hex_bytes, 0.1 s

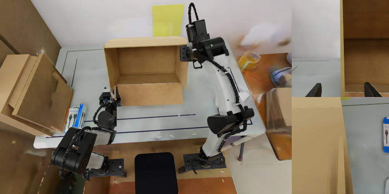R 184 557 533, 1 76 65, 100 -1 0, 4. L -196 691 428, -6 -17 98, 100 1 6, 55. Camera 895, -2 88 48, 100 2 0

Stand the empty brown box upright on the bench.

800800800800800800FFF8297F68347FB7F5802866
